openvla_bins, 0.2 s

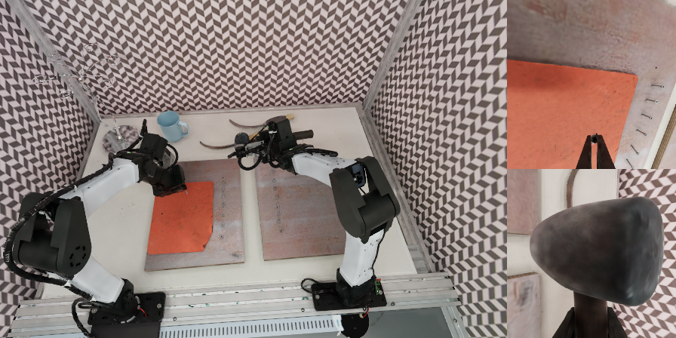R 17 -93 917, -42 -25 87, -12 -94 -33, 24. L -231 60 872, 33 31 89, 90 -40 -19, 5. Camera 847, -1 -54 -84

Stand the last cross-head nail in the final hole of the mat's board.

128 128 128 128 128 128 0 141 116 130 166 138 156 0
